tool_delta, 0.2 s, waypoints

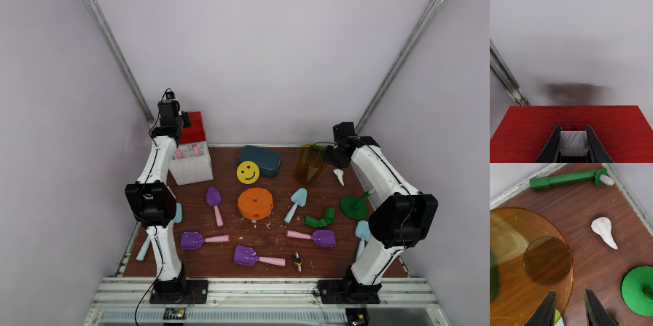R 392 609 517, 21 87 45, 86 6 -51, 27. L -306 479 686, -19 33 92, 98 0 20, 26. Camera 800, -1 77 64, 100 1 0

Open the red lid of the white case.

R500500500500500500499 L496497503501499500495
